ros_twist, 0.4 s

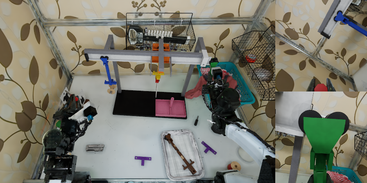R 421 -282 336, 99 -4 13, -7 -97 24, 14. L 258 302 380, 98 -1 21, 18 -49 -85, 14. Camera -115 49 881, 62 2 -78, 0 -100 -2

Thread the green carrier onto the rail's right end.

right_twist: {linear: {x: 0.003, y: 0.020, z: 0.000}, angular: {x: 0.00, y: 0.00, z: 0.00}}
right_gripper: {position: 0.000}
left_twist: {linear: {x: 0.000, y: 0.000, z: 0.000}, angular: {x: 0.00, y: 0.00, z: 0.00}}
left_gripper: {position: 0.000}
